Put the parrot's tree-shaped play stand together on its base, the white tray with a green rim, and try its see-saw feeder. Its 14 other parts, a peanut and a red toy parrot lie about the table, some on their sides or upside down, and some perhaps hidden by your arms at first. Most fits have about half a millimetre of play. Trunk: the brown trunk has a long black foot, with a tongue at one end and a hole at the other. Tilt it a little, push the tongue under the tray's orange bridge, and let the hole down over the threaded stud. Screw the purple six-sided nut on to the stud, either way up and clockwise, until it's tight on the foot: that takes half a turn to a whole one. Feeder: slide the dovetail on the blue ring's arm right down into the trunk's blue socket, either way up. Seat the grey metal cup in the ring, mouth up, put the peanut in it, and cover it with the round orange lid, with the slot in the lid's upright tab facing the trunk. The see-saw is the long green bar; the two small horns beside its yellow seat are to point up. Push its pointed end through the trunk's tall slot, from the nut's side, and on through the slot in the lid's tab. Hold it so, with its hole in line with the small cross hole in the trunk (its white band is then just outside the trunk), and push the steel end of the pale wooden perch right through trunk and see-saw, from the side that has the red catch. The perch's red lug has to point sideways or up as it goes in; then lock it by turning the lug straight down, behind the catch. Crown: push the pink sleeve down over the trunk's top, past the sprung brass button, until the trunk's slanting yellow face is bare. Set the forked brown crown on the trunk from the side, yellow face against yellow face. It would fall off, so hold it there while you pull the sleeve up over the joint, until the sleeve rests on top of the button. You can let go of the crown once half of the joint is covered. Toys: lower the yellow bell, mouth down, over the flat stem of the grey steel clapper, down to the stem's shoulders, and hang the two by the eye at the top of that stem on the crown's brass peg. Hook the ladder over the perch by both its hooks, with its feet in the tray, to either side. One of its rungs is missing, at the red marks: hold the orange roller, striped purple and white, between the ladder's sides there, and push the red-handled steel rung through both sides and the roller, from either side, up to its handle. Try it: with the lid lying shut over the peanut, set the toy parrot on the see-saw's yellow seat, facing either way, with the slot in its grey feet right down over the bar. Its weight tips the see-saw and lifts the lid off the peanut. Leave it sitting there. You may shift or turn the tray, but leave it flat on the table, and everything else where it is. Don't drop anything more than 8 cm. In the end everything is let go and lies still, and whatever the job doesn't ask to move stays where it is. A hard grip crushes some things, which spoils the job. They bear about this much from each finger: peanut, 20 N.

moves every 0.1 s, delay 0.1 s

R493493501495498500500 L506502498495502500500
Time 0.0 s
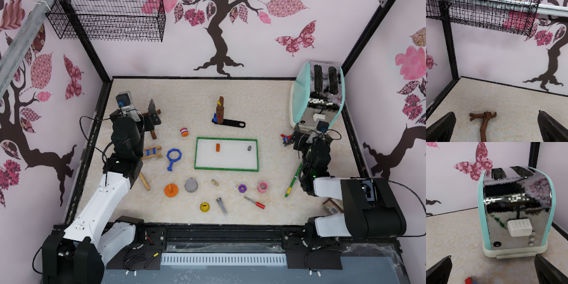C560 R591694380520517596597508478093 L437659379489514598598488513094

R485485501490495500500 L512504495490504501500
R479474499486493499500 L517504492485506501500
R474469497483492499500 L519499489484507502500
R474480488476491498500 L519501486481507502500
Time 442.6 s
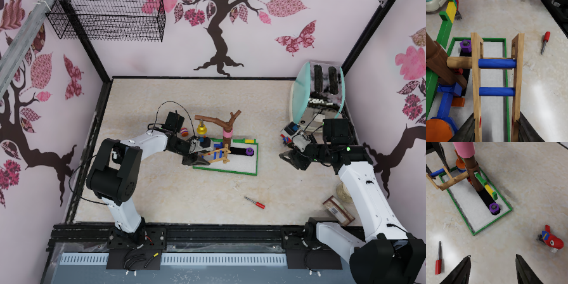C560 R560686350448574543565501576051 L496712354581558491490499401043

L509503505499502495490
L509503505499501495490
L508502504499501496490
L507500503499501496490
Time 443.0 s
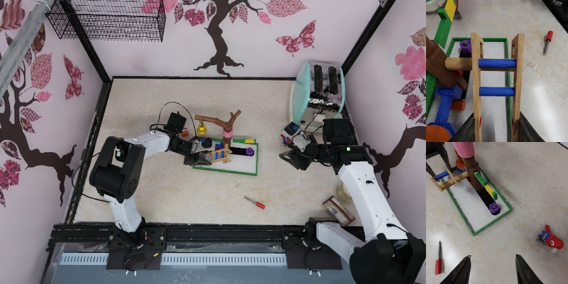C560 R560686350448574543565501576051 L497713355582557491489499401043

L505499502499501496490
L504498501499501496490
L504498501499501497490
L504499500498501497490
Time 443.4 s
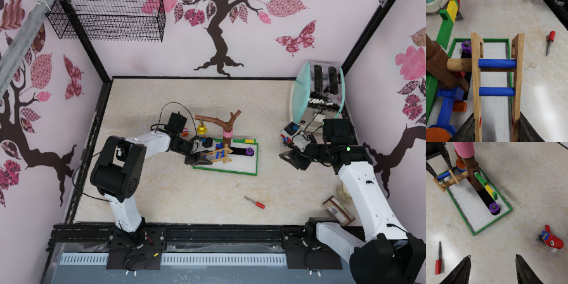C560 R560686350448574543565501576051 L498714356582556491489500401043

L504498500498501497490
L503497500499501497490
L503495501
L502495502
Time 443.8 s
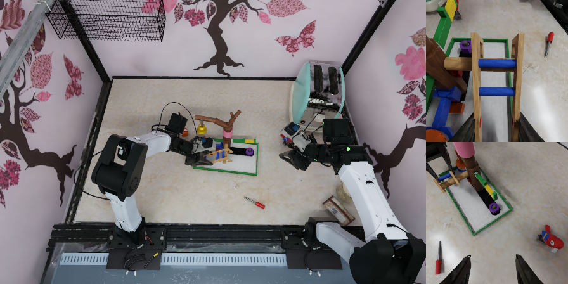C560 R560686350448574543565501576051 L498714355583555490489498401043

L502497502
L501497502
L501498502
hold
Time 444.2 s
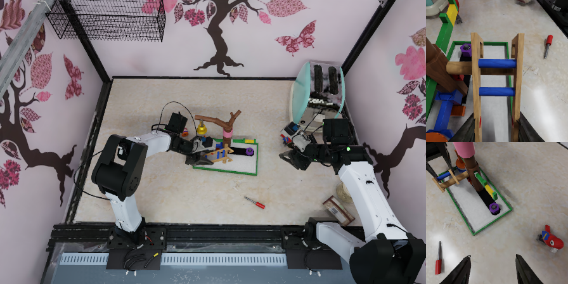C560 R560686350448574543565501576051 L499713356584554490488499401043

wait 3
L500501500
L501502500
L501503500
L500504500
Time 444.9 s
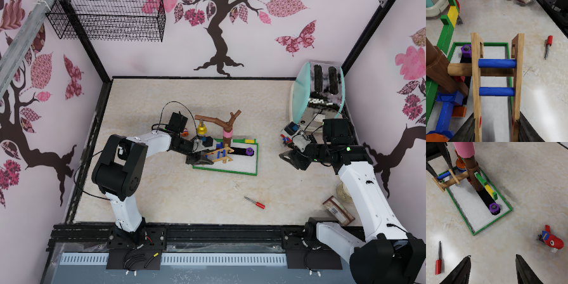C560 R560686350448574543565501576051 L499713356584554490488499401043

L500505500
L499506500
L499507499
L498507499
